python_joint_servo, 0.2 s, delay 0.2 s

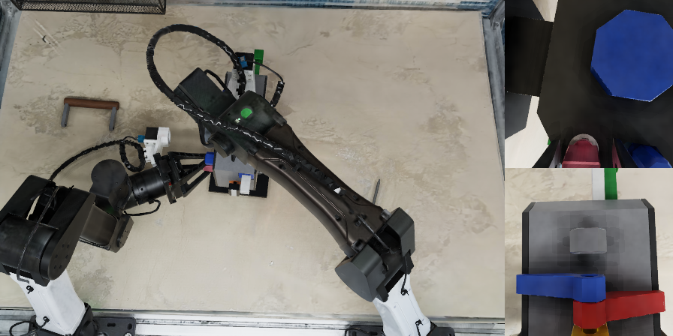R joints 47 125 127 -74 23 49, 376 13 198, 48 -5 -87, -9 -100 1, 76. L joints -16 112 24 81 50 -92, 320 82 106, 41 -91 -8, 16 -1 99, 36. Camera 33 -11 1002, 30 0 -95, 3 -100 1
right.servo_j([0.827, 2.177, 2.224, -1.286, 0.409, 0.850])
right.gripper.move(0.076)
left.servo_j([-0.274, 1.959, 0.414, 1.421, 0.870, -1.610])
left.gripper.move(0.036)

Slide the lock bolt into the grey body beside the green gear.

right.gripper.move(0.035)
left.servo_j([-0.237, 1.935, 0.387, 1.413, 0.903, -1.603])
left.gripper.move(0.037)
